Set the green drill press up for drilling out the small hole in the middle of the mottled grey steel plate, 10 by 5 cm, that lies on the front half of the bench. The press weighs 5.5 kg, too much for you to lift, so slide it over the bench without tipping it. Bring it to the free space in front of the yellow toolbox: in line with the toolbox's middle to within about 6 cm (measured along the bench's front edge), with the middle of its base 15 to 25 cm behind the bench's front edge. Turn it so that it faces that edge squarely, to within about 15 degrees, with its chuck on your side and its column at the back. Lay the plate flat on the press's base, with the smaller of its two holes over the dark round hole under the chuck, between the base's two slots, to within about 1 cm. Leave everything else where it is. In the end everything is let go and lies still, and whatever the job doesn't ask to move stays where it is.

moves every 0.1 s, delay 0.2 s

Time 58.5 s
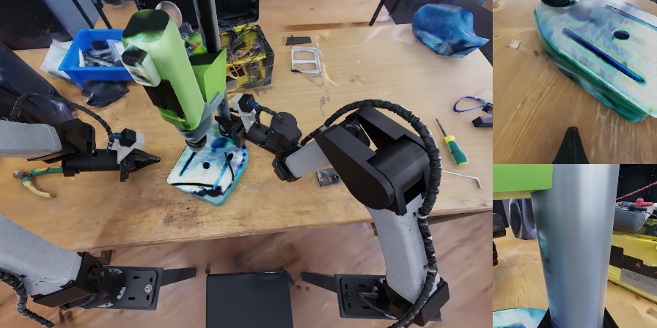C564 R480612343414493550551501586031 L437632317582551525530498405000

hold
R499499498
R499499497
R499499497
R499499497
R499499497
R499499497
R499499498
R499499498
R499499498
R499499498
hold
R499499498
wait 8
R500499499500499501514 L504500498
R500499499500499501514 L508501496
R499499499500499501524 L512501494
R502499502500502501512 L515499495
R514498499498503498509 L515495498
R525497493496503494500 L513492501504499501500
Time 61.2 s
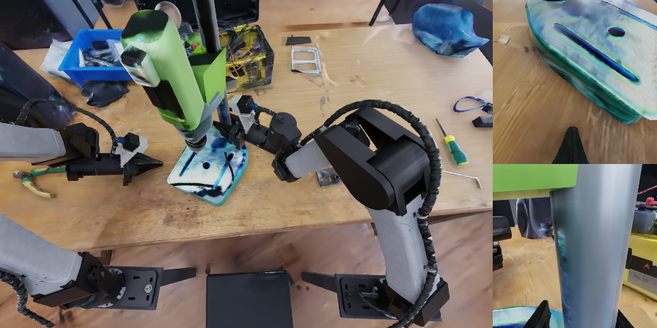C564 R479612341412493547547501588051 L439634314583551523530495405000

R537492488495504491507 L510492503505499501500
R542479487496504490505 L509493504505499501500
R536477491499503491500 L507493504504499501500
R537479495498505490500 L506492505504499501500
R539484496495507488505 L506492505504499501500
